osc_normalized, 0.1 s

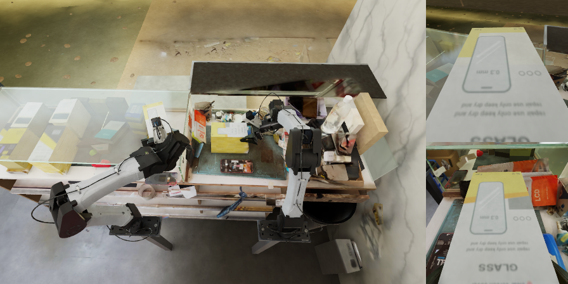R 410 -141 129, 0 89 -46, 100 0 0, 91. L 292 198 264, 87 34 -35, 36 -93 -1, 92. Camera -178 -28 940, 54 2 -84, 3 -100 -1

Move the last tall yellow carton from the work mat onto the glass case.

[-0.001, 0.002, -0.021, 0.000, 0.000, 0.000, -1.00, 0.000, 0.000, 0.000, 0.000, 0.003, -0.004, -1.00]
